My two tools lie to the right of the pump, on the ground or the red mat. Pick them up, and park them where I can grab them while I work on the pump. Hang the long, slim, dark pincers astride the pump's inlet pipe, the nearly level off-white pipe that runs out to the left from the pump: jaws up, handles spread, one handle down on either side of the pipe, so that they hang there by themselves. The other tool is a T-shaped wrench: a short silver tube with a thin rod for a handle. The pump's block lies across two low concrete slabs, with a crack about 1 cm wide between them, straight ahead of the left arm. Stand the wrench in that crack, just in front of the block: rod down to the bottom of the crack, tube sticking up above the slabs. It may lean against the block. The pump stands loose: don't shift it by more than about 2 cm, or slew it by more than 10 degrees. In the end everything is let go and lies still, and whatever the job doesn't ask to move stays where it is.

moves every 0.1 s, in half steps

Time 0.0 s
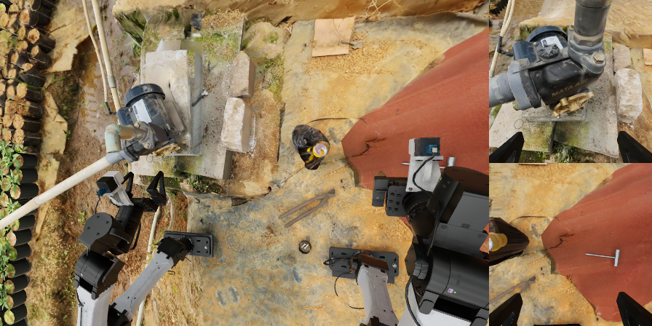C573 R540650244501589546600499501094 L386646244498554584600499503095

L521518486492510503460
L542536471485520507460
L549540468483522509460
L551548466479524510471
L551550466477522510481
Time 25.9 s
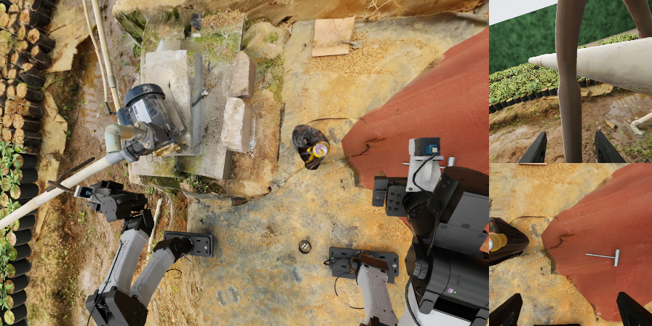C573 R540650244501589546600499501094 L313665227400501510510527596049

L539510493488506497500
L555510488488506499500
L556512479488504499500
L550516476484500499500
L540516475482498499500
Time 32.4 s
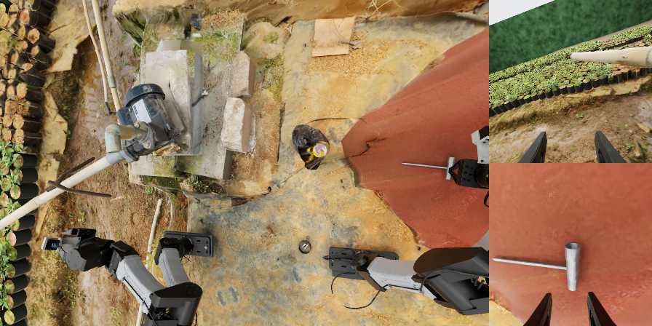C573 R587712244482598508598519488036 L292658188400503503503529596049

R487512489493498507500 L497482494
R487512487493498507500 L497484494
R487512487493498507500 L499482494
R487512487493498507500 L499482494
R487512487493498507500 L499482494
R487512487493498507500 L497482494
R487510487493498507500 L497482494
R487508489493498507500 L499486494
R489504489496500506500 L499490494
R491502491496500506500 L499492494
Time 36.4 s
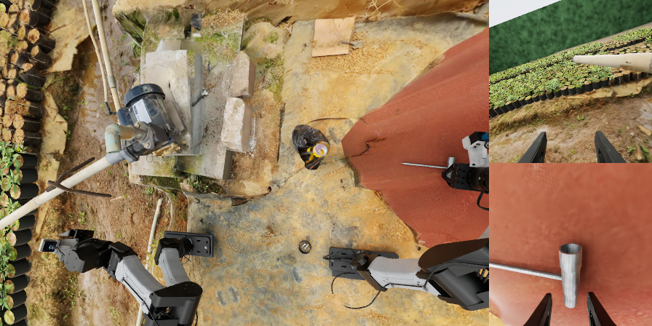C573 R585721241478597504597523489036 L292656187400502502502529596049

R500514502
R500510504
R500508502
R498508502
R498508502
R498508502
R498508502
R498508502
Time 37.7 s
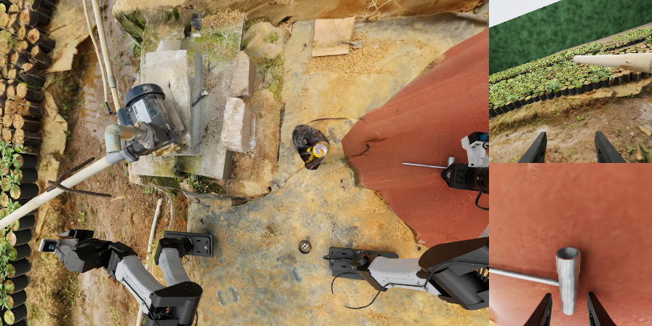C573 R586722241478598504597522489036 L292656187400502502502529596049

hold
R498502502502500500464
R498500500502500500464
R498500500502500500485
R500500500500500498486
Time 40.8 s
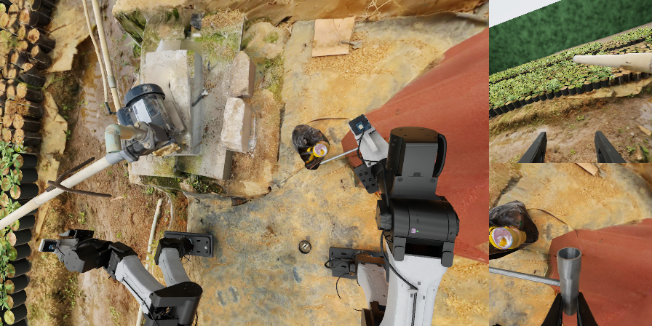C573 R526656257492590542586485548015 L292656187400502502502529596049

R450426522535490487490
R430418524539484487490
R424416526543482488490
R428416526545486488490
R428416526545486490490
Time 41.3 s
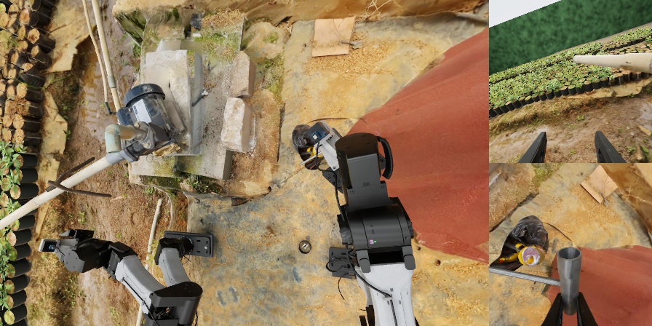C573 R510651259491586551575472560015 L292656187400502502502529596049

R454424524539494493490
R454426524539494495490
R446426526541494493490
R424426526543488493490
R440432525538492497490
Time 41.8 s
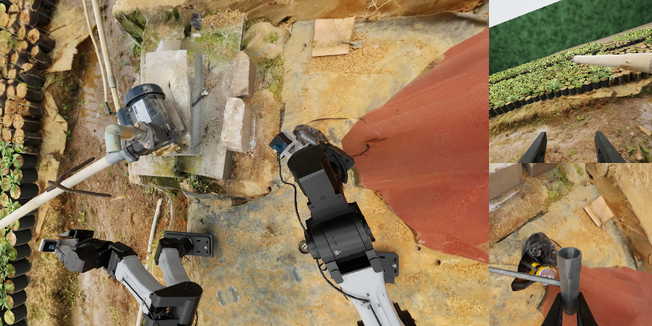C573 R496647260489579560565460565015 L292656187400502502502529596049

R444436527538494497490
R437440529539494495490
R418444525539490493490
R436452525532494497490
R440454525534496497490
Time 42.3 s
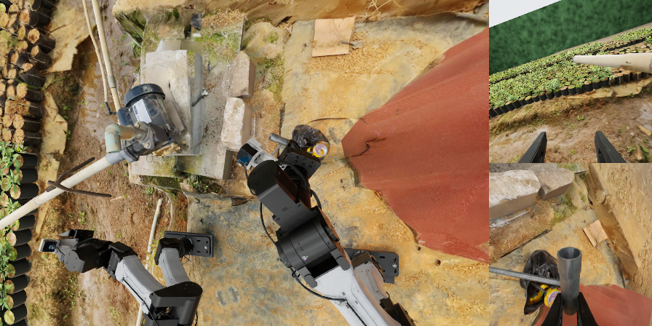C573 R482645261487572568555449566015 L292656187400502502502529596049

R436450523537496495490
R418450519539492493490
R434456519532494497490
R438458519532496497490
R437454515534496497490
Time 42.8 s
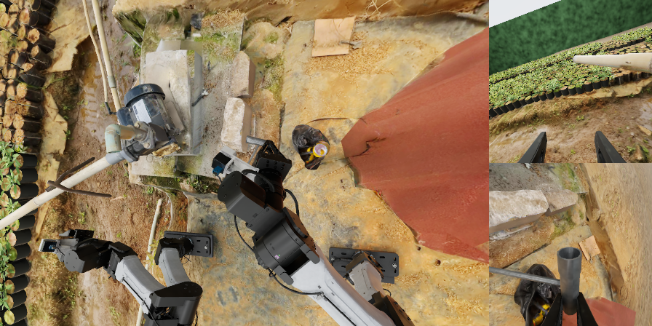C573 R469644261486565574545438564015 L292656187400502502502529596049

R417454509536492497490
R431460508530494498490
R435462509532498499490
R435458507534498499490
R418458499536496499490
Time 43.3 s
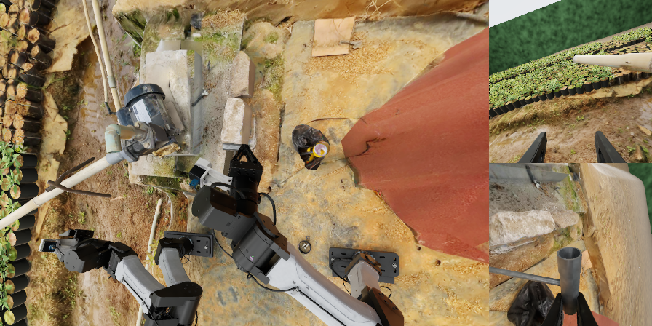C573 R454644259483558580534427560015 L292656187400502502502529596049

R434460503530498500490
R436462503530498500490
R436458501532498501490
R420454493536496503490
R434456495532498505490
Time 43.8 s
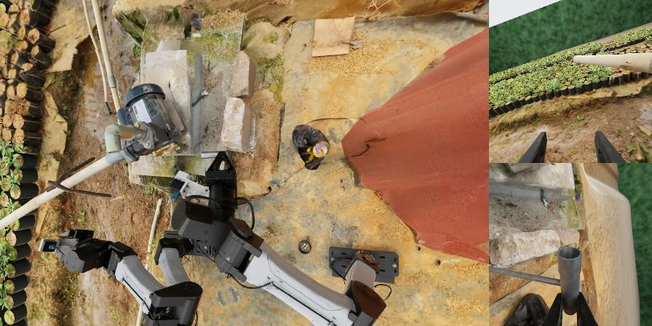C573 R439647256479550584523419554015 L292656187400502502502529596049

R434458495530500504490
R434458495532500505490
R421460487534498503490
R437454491530498506490
R437450491529500508490
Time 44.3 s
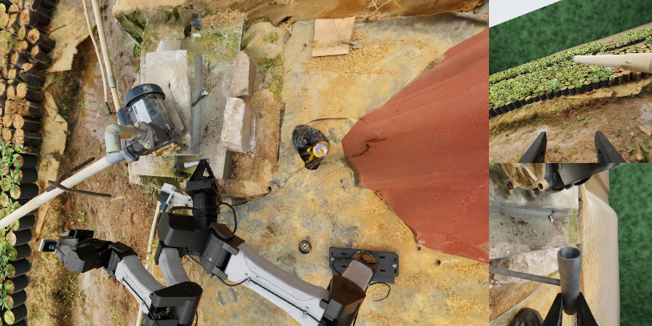C573 R425651252477544587511412547015 L292656187400502502502529596049

R435446491531500509490
R421448485533500509490
R435450487527500510490
R433450488527500510490
R432446492529500510490
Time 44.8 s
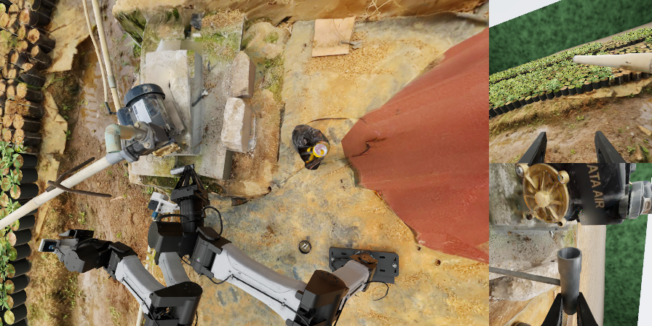C573 R413654248474537589503408539015 L292656187400502502502529596049

R421446489531498509490
R437450487527500510490
R435454489527500510490
R430452494529500510490
R418450497531498511490
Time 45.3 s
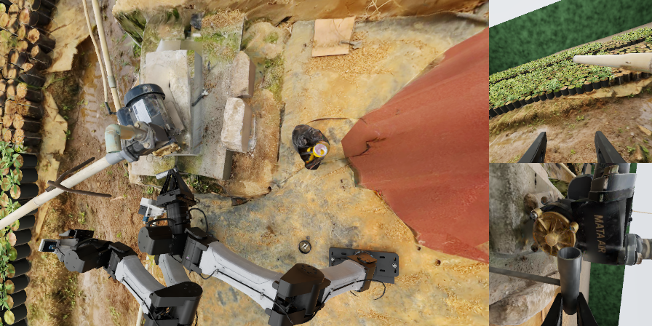C573 R399656246470528591495404528015 L292656187400502502502529596049

R436452497525498512490
R436456499525498510490
R435452505527498510490
R429448508529498512490
R448454504525498512490
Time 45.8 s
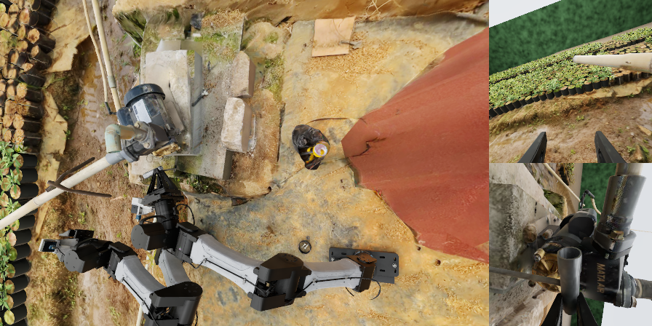C573 R384659247465518592488402514015 L292656187400502502502529596049

R460462501519498512490
R470460502517500511490
R470458502515500515490
R474462502513500515490
R478466500511500513490
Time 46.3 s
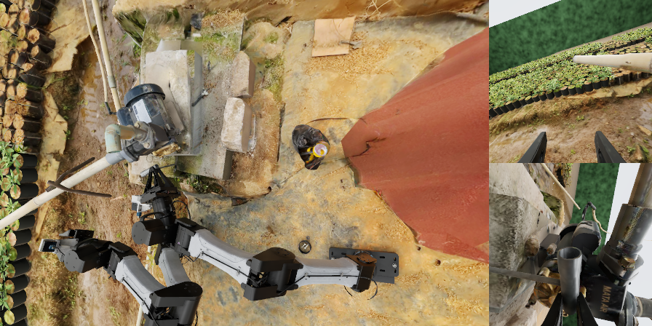C573 R378663248464514592482402507015 L292656187400502502502529596049

R484462499509500515490
R486462499509500517490
R488462497507500517490
R488466497505500516490
R490470499505502516490
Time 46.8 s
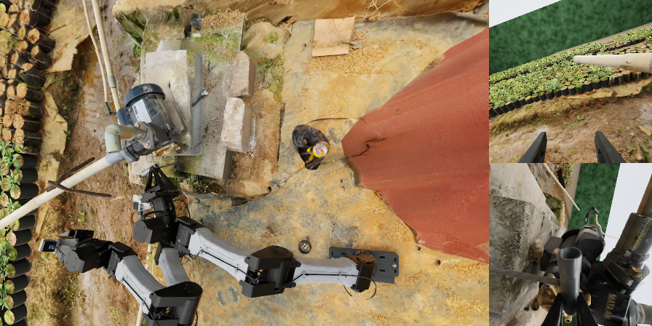C573 R377665248464513592480402506015 L292656187400502502502529596049

R490468499505502516490
R492464499505502516490
R494460498504502518490
R496456498504502518490
R496456498504502518490
R496454498504502518490
R496454498504502518490
R496454498504502518490
R496454498504502518490
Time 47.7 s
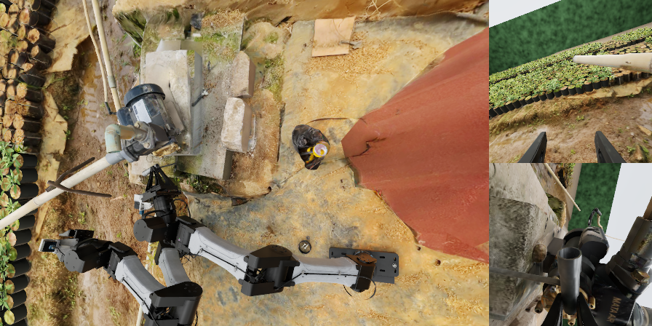C573 R376666248464513592479402506015 L292656187400502502502529596049

R496454498504502518490
R496460498505502516490
R498474498503502512490
R500490496501502506490
hold
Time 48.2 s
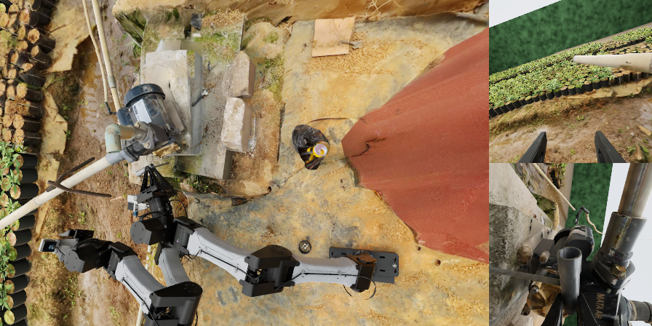C573 R375661249463509592486401504015 L292656187400502502502529596049

hold
hold
hold
hold
hold
hold
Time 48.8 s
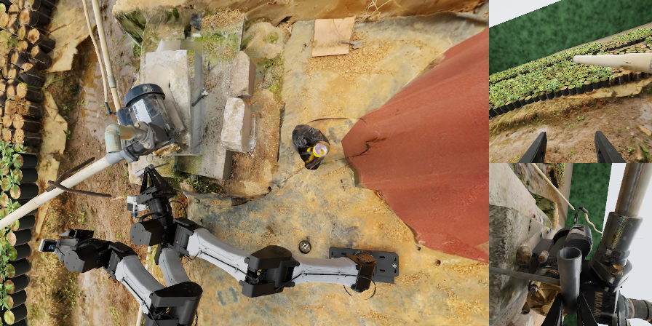C573 R375660248463509593487401504015 L292656187400502502502529596049

hold
hold
hold
R500514502
R500526502496500500490
R500536502
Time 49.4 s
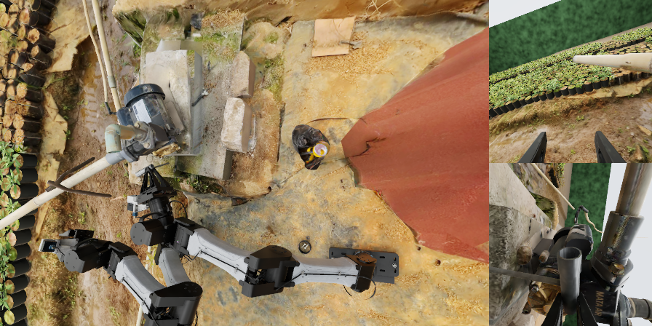C573 R376661248463508593487401504015 L292656187400502502502529596049

R500544504494502500490
R500548504494502500490
R502548504494502501490
R502546504
R502540504
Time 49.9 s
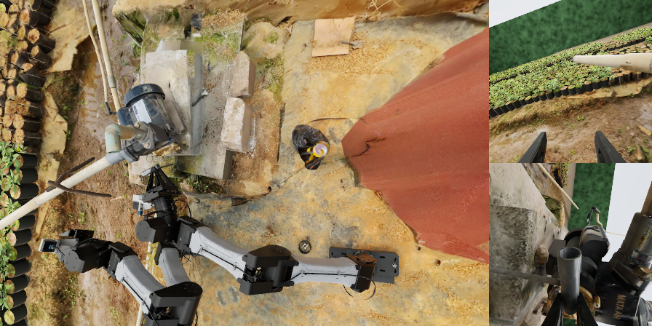C573 R376668248464511593487401507015 L292656187400502502502529596049

R502536504
R502534504
R502536504
R502538504
R503544506496500500490
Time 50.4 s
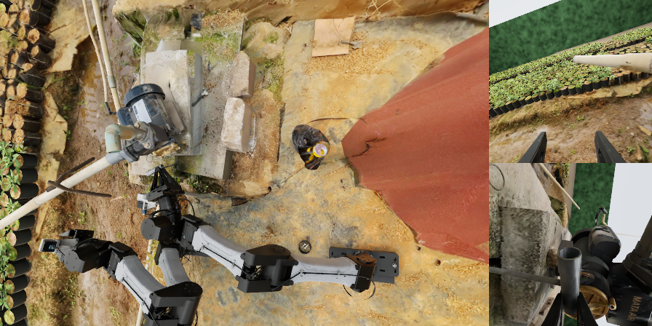C573 R376673248464511593488401507015 L292656187400502502502529596049

R501548508494500500490
R503548514490500501490
R503550518486500501490
R502552522480500500490
R502556524476500498490
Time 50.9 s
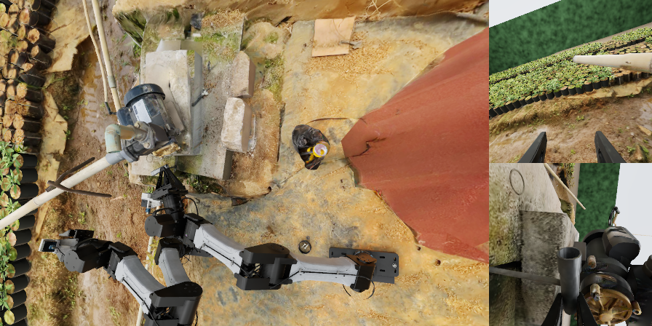C573 R375680248464516592490401513015 L292656187400502502502529596049

R504542524480500498490
R504538524482500499490
R504536520482498499490
R503532518482498499490
R503526514486498497490
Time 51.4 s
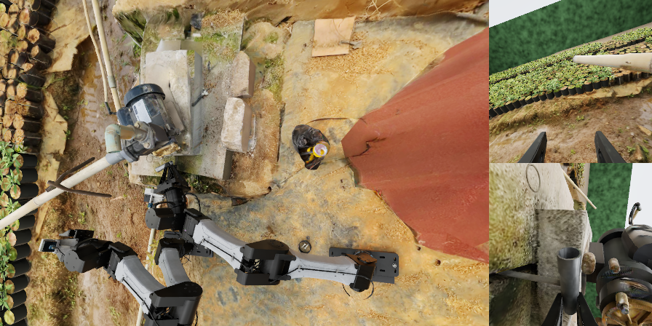C573 R376686251464524590491403522015 L292656187400502502502529596049

R503524514486498497490
R503524514486498497490
R505528516486500497490
R506528521486500497490
R506526519488500497490
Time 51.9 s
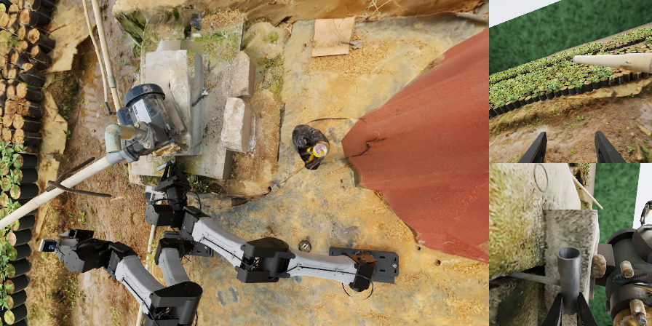C573 R376689252464529589491404528015 L292656187400502502502529596049

R507520515490500497490
R505514510492500497490
R503508508494500498490
R503508508
R503508508
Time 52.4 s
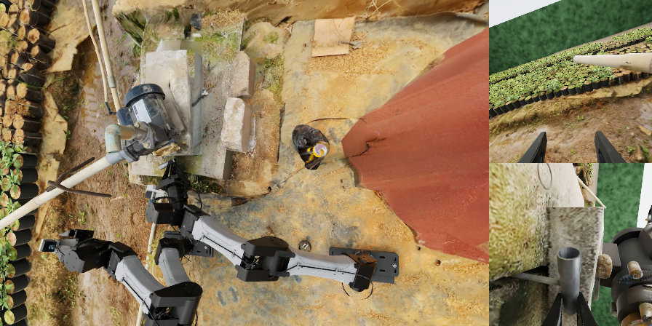C573 R376690253465531588491405530015 L292656187400502502502529596049

R503508508
R503508508
R503508508
R503508508
R503506508
R503506508
R503508508
R503506508
R503508514490498497490
R504510520484498499490
R506510525480498498490
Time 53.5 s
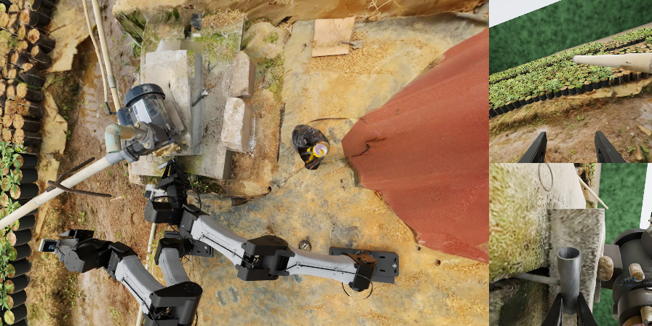C573 R376690253464534587491406533015 L292656187400502502502529596049

R508512521484500499490
R509514517488500499490
R507514511492500497490
R503514506492498495490
R504512504494498496490
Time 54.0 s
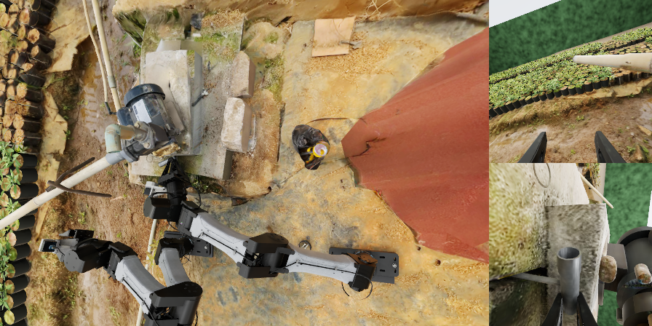C573 R376690255464537586492407536015 L292656187400502502502529596049

R505510506494498498490
R505510506
R505510506
R507510507
R507510507
R507510507
R507510507
R507510507
R507508507
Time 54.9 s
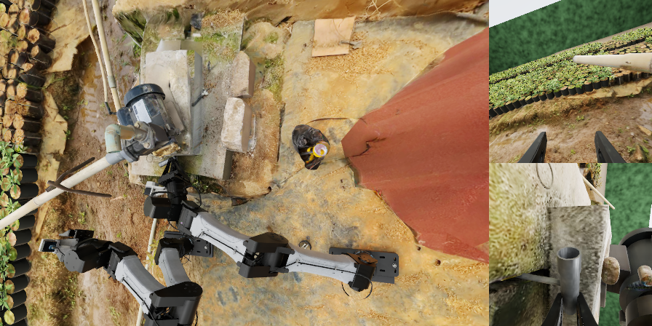C573 R376691255463538585492408537015 L292656187400502502502529596049

R508506505
R506506504
R508506505
R508504505
R508504505
R508504505
R508504505
R508504505
R508504505
R506504504
R506504502
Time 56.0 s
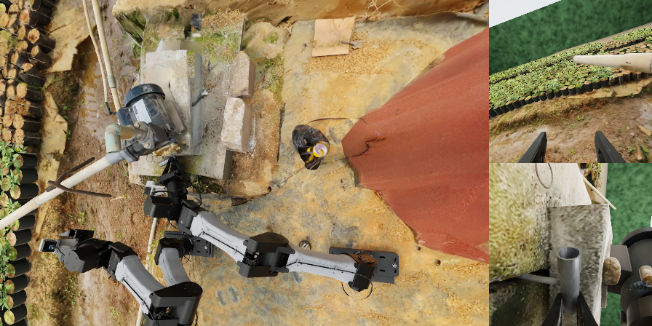C573 R376691255463538584492408538015 L292656187400502502502529596049

R506504502
R506504502
R506504502
R506504502
R506504502
R506504502
R506504502
R504504500
R504504500500502496522
R506504502500502496522
R504504502500502496518
R498494500
R498494500
R498494500
R498494500
R498492500
R503486486498502500500
